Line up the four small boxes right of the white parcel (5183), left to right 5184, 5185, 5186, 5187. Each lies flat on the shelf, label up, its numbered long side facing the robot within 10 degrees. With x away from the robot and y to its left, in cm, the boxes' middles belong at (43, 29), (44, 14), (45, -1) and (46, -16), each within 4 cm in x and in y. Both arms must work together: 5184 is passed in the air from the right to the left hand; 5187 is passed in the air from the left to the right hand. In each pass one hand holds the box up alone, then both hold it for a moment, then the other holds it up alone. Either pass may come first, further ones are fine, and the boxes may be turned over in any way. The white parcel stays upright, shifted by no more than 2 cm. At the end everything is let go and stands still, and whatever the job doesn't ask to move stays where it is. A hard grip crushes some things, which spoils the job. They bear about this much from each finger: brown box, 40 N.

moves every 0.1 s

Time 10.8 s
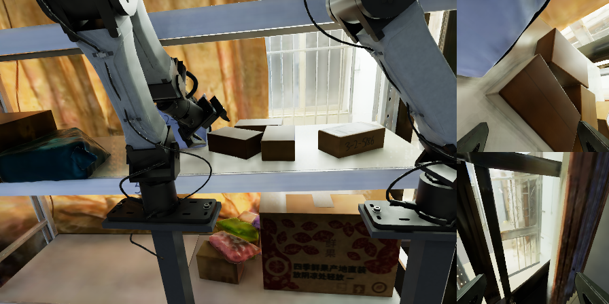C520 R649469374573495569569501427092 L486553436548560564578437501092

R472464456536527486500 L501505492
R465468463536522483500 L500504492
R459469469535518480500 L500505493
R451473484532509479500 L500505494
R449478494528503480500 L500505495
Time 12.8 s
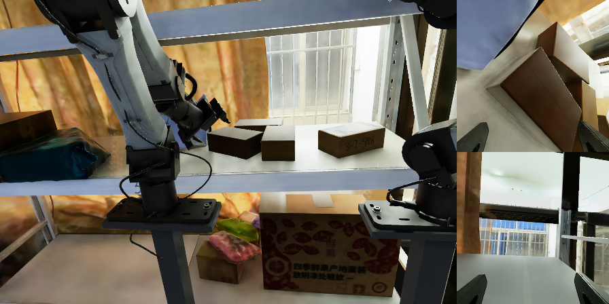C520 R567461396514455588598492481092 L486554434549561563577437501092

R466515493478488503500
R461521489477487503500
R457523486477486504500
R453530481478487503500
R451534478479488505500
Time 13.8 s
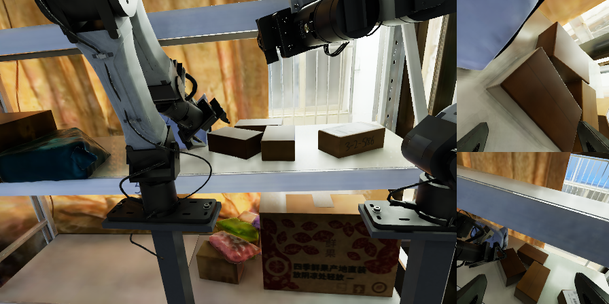C520 R523496385476504597595478524092 L486554434549561563577437502092

R485571525486515509500
R491571532484517510500
R493571535483519510500
R497565540482522510500
R496558543483524512500
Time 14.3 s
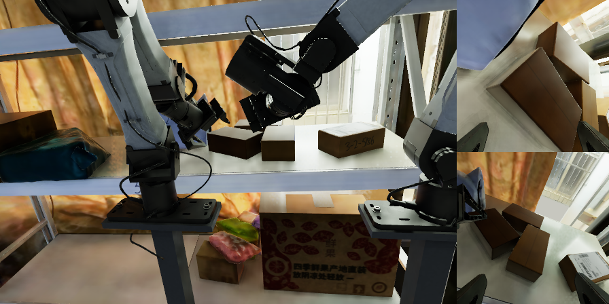C520 R521534399507530595595468503092 L486554434549561563577437502092

R497546545485525513500
R499539545486524511500
R500526538490520510500
R500518531493516507500
R498507518497510506500
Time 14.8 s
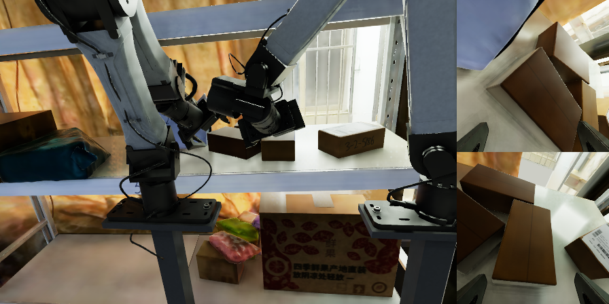C520 R524550414532548582593468483092 L486554434549561563577437502092

R496500511501506506500
R495494506503503506500
R497493506503503504500
R497493506503502503500
R497493506503502503500
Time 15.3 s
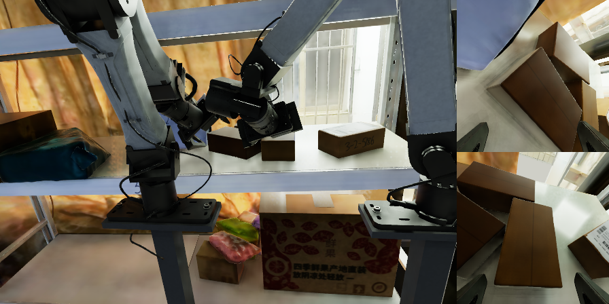C520 R523551415532549581594470481092 L486554434549561563577437502092

R498494505502502502500
R499495504
R500497502
hold
hold
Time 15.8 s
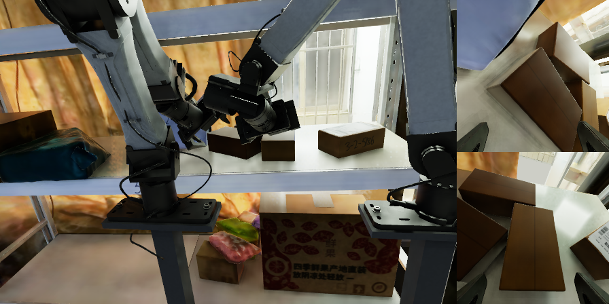C520 R522550416532549581594473479092 L486554434549561563577437502092

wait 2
R499497499502501499500
R496495498
R496505502502501499500
R497516506
R499521506
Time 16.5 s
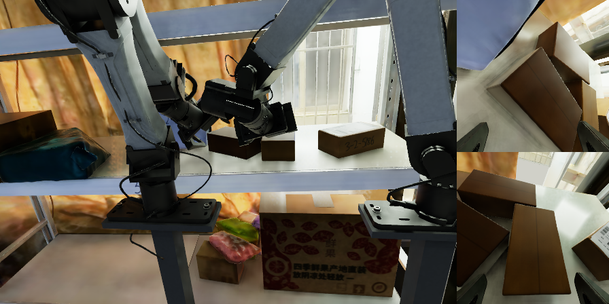C520 R521551417534547582594474476092 L486554434549561563577437502092

R504520504
R513515498497499496500
R519511494497499496500
R521508492497498498500
R519504491498498501500
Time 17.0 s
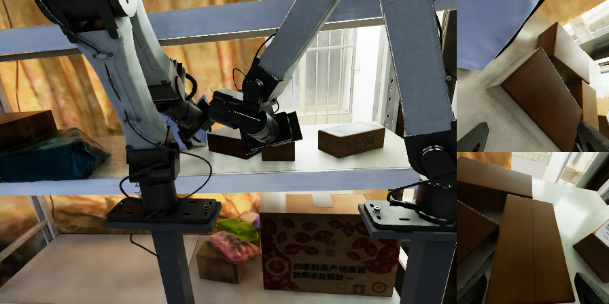C520 R525557418535547581593472475092 L486554434549561563577437502092

R514502493499497507500
R510505495500497512500
R509512498500497514500
R507517500500497513500
R504520502499497510500
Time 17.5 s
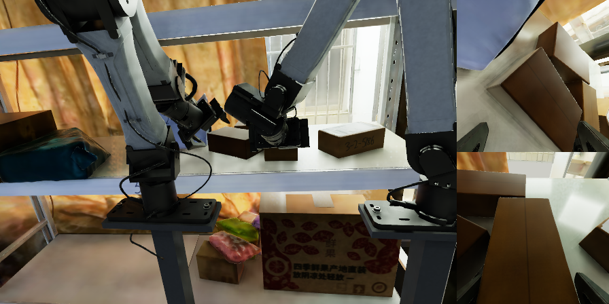C520 R528559419527547584596493473092 L486554434549561563577437502092

R500520502499497508500
R499517500498497504500
R500515496496497501500
R501511495496497499500
R501509495497497500500
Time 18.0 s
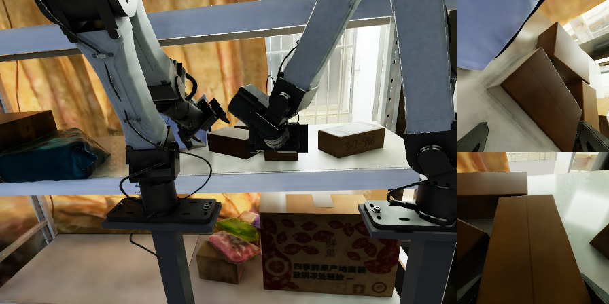C520 R527561421524547585596499473092 L486554434549561563577437502092

R501508495497497500495
R501509495497497499495
R502509495496497499490
R501507496497497499490
R501505497498498499490
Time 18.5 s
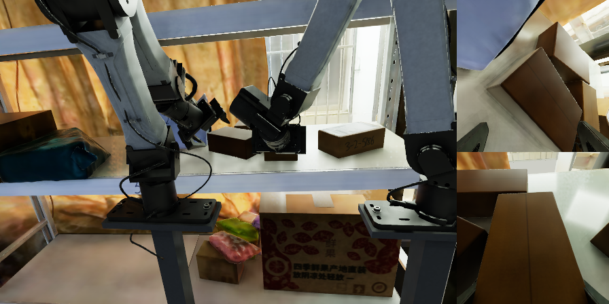C520 R527562421523548585597499474080 L486554434549561563577437502092

R501505497498498499490
R501505497497498499490
R501505497497498500495
R501504497498499499495
R501504498498499499495
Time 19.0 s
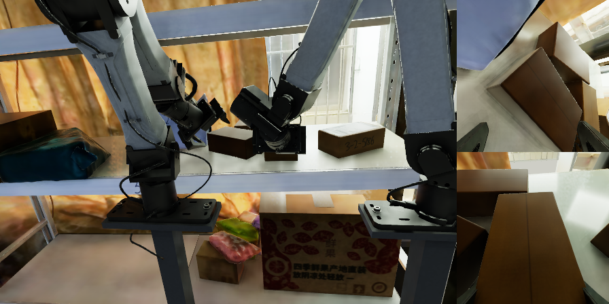C520 R527562420522548585597499475079 L486554434549561563577437502092

R501504498498499499505
R501503498
R501503498
R500503499
R500503499
R500503499
R500502499
R500502499
R500502499
R500502499
R500502499
R500502499
R500502499
R501496498500500501500 L498498499505503507500
R502489498500500502500 L497497498509505513500
R506485493500500504500 L498493495516508520500
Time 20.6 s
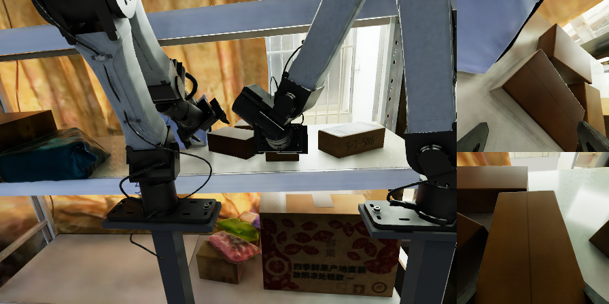C520 R528562419521551584597499477079 L485553434546561565581442497092

R509481490501501507500 L501490492520511524500
R508475486502499514500 L504487489524514528500
R504468484504498520500 L506485489526515530500
R501461488506498531500 L508485489527516532500
R496455495508499540500 L509486491527516533500
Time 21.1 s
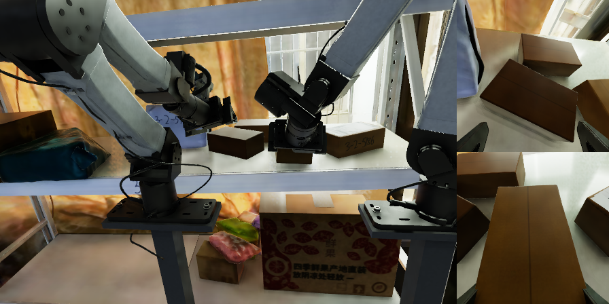C520 R533560409508559580598509484078 L490547430543552574590471468092

R493454503508500546500 L510486491528516533500
R489455508507499548500 L512485491529516533500
R488458509504498548500 L513482491530516533500
R486460508503496549500 L513481491530516533500
R485457507502494549500 L513481490530515533500
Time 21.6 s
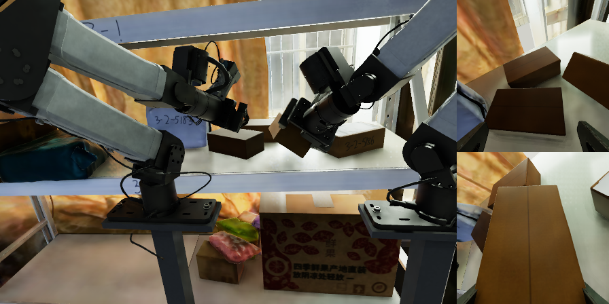C520 R533551409469553579576564487078 L499539424546538580578527443092

R486456505500493549500 L514480488531515532500
R487453502498491549500 L515481487532514532500
R488451500497490549500 L515481486532514532500
R489450496495488548500 L515482484532513533500
R491450492493486546500 L515481483533513533500
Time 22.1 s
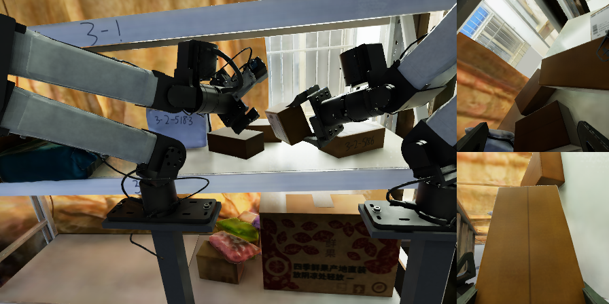C520 R533542408439533572530594483078 L508530417554523581546573449092

R494450488491485543500 L515481481533512531500
R497450486490484541500 L515481480532512529500
R500452487491485535500 L514483479529511525500
R503456489491486529500 L513484480526510522500
R504463493494489521500 L510486484521507516500
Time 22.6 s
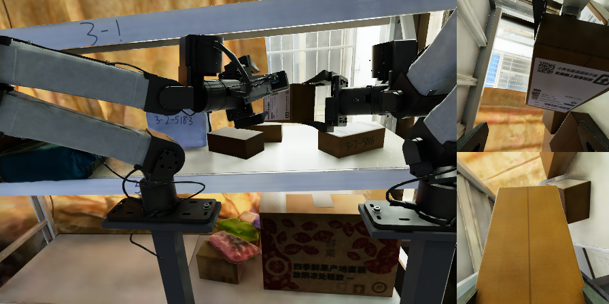C520 R535530404419509558491595472078 L517524407565513575511596474092

R505466497499493515500 L508487488516505511500
R503473500501497510500 L503489494510502506500
R502478503502500506500 L501492498506500503500
R501481506503502504500 L499492500503500501500
R503480509505504502500 L500493500
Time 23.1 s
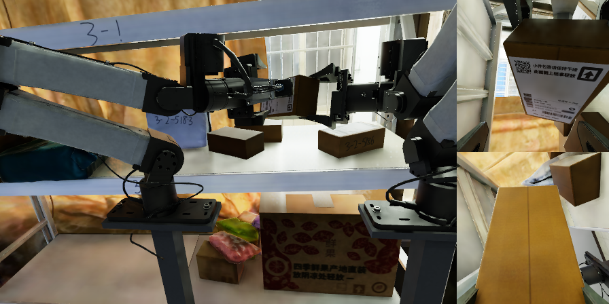C520 R535527401414504551484593466078 L518522405566511574502599484092

R503480510505504502500 L500493500
R504479511506505502500 L500493500
R504480511506505501500 L500493500
R503481510506504501500 L500493500
R503485509505503501500 L501493500
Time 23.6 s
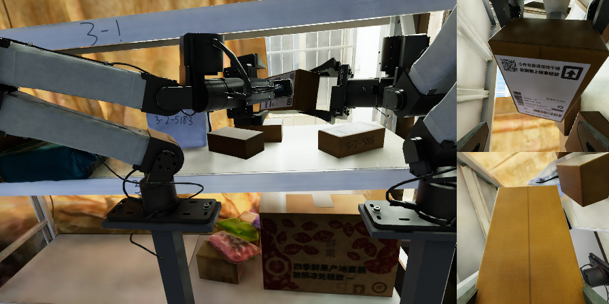C520 R535524402415501552482593469078 L518522405566510574501599485092

R502492506503502500500 L501494500
R501498504 L501495500
R501501503 L500498500
R500502501
R500502501
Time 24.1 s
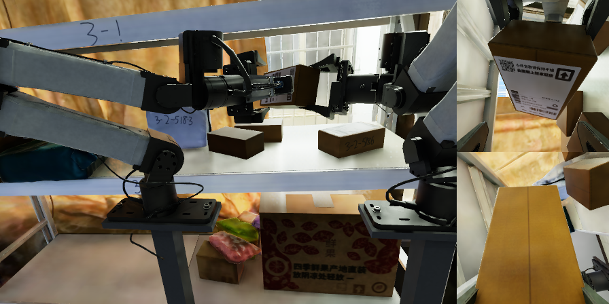C520 R536522403416500554481594471078 L518521405566509574502599485092

hold
hold
hold
hold
hold
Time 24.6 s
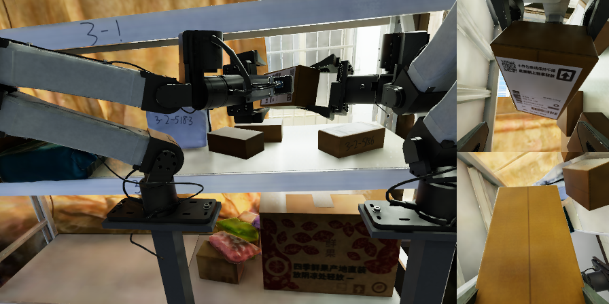C520 R536522403416500554481594471078 L518521405566509574503599485092

L505505498499503501500
L510511497498506502500
L515517501498505502500
L517522506498503503500
L514525508498501505500
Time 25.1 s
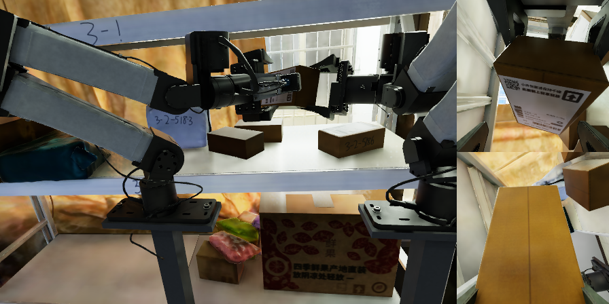C520 R536522403416500554482594471078 L524521405570508571504599485092

L511525508498500505500
L507511507499500503500
L504501506
L503490505500501502500
L505482504
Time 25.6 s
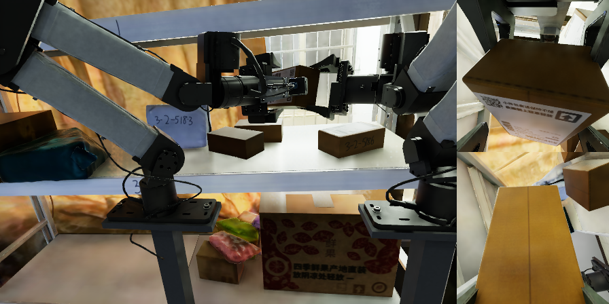C520 R536522403416500554482594471078 L527522408570512570500599483092

L507488505498502505500
L508492507496502509500
L511496510496502511500
R500501499 L514499512496501511500
R499502498 L512507509496501510500
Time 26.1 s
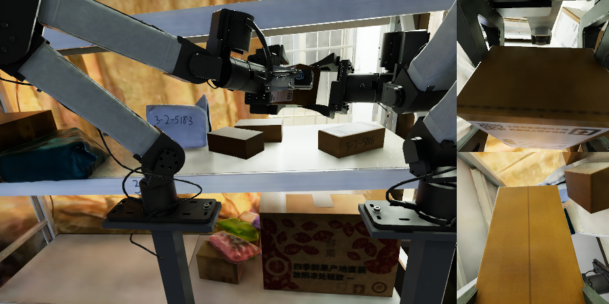C520 R536522404416500555481594472078 L530522410569526568486596477092

R498502497 L508513506497501508500
R499501497 L503513503498501505500
R499501497 L501510502499500503500
R499501497 L500506502
R499501498 L499505502
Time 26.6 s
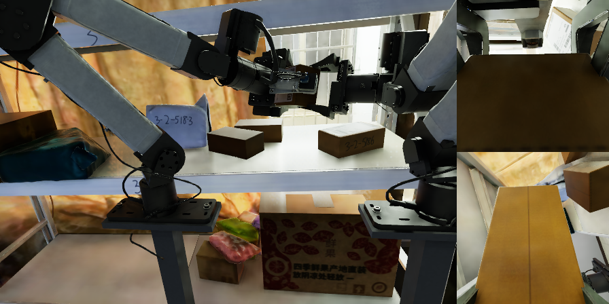C520 R536522404416500554482594471078 L532524411568532566479595475092

R499501498 L499505502500500501495
R499501498 L499504502500500501495
L499504501500500501490
R500502499 L499505500499500502490
L499505500499499502490
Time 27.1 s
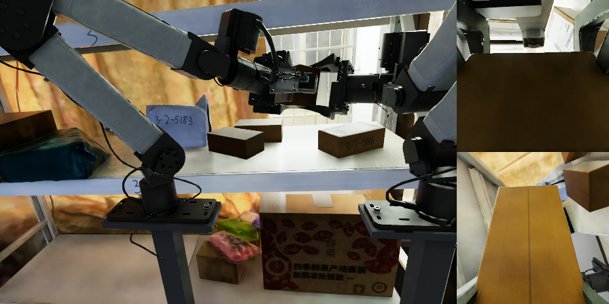C520 R536522404416500554482594471078 L532524412568532566480595475083

L499505500499499502490
L499505501499499501495
L499504500499500501495
L499503500500500501495
L499503500500500501505
L499503501
L499503500
L499502500
L499502500
L499502500
L499502500
L499502500
L499502500
L499502500
L499503500
L499502500
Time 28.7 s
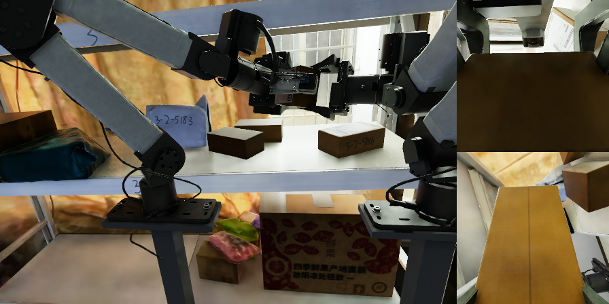C520 R536523404416500555481594471078 L533525412568533566479594475083

R498499497500498500514 L499502500
R497499495500496500514 L499502500
R502501493499495500508
R508504492498494501500
R520507494497497501500 L499499501500498499500
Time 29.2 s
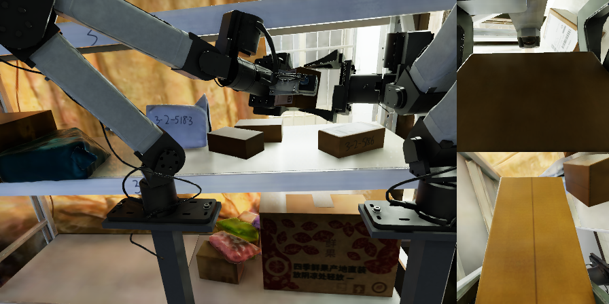C520 R537522401413499550483595472092 L533525412568534565478594474083

R530510499496500501500 L497499503500496500500
R533510504496504501500 L490499505500493501500
R531509506496505501500 L485498504499490502500
R520502511497504501500 L475498503497487505500
R510496515497501501500 L469492503497484505500
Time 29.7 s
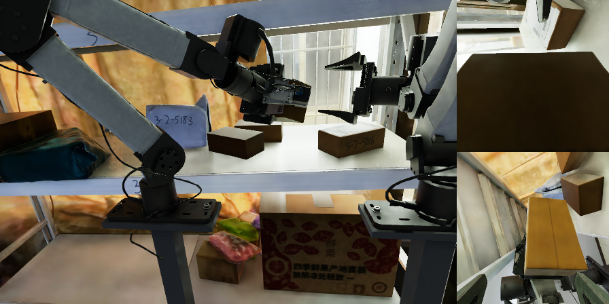C520 R547524402416499554482595473092 L526532412558543569470590468083

R504495513497499501500 L465480502496481501500
R503496510497500501500 L463473502496478499500
R502501506496501502500 L459479500494476500500
R502501506497501502500 L456489499492474501500
R502501506497501501500 L454506497489473505500
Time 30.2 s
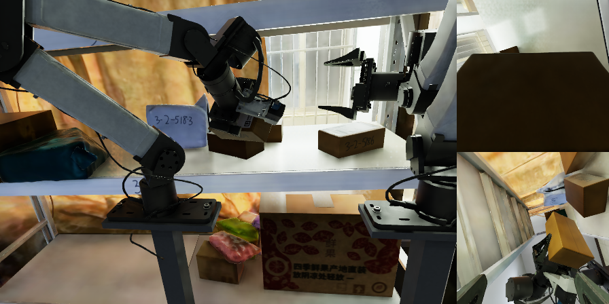C520 R548522404415499553482595474092 L501541409521568570457571444083

R503503506495501502500 L454516496488472507500
R502500505 L457518497487472508500
R502499504 L459521498485472510500
R501499502 L467516507486473507500
L475512514487474505500
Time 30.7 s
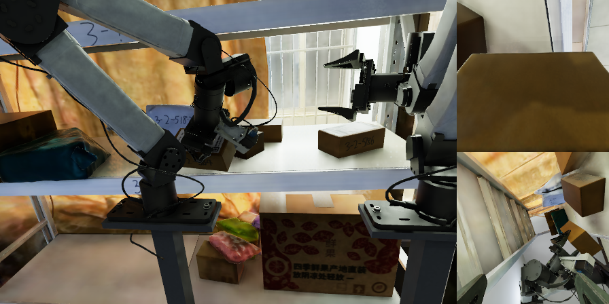C520 R548523405415500553481593470092 L478555405477584550467541415083

L485507520491480500500
L491505522494486498500
L495500520501492494500
L495497518504495493500
L499494515506498494500
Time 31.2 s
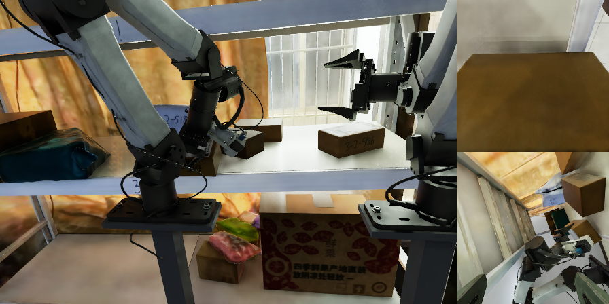C520 R548523405415500553481593470092 L469560409467587535483531407083

L503494512506499495500
L505495508505500497514
L505495507504500497510
L505495506504499497507
L505495505504499497500
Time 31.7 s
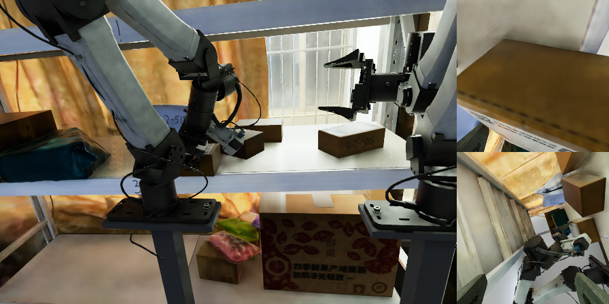C520 R548523405415500553481594470092 L469560411468587537483533407091

L504496505504499497500
L504496504503499498500
L503498502
L502498501
L501499501
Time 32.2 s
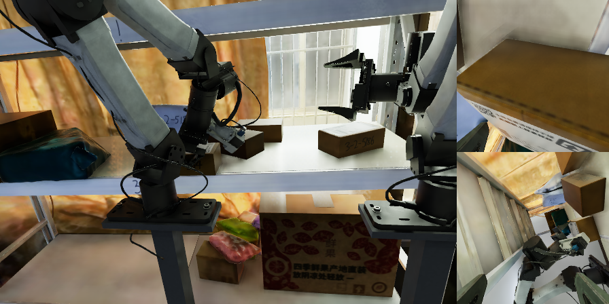C520 R548523405415500553481594470092 L470559412469587539485536408091

L501499501
L501499501
L501499501
L501499501
L501499501
L501499501
L501499501
L501499501
L501499501
L501499501
R498501505508501494500 L502494503502500500500
R497502510516503489500 L503490504503500500500
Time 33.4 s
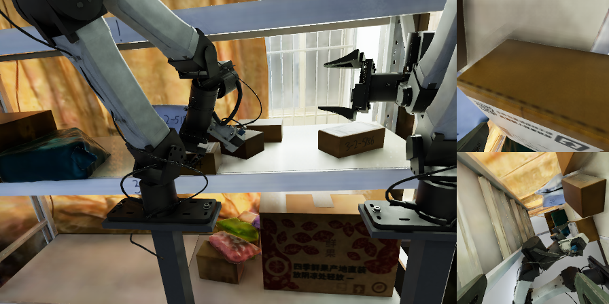C520 R548522405415500553483595473092 L470558412469586540485537408091

R491505517523503483500 L503491505506500500500
R485510521526502479500 L501494505508500499500
R480513525529501475500 L499491506509499499500
R477515527531501472500 L497490505509498499500
R475517528533500469500 L494489500507498502500
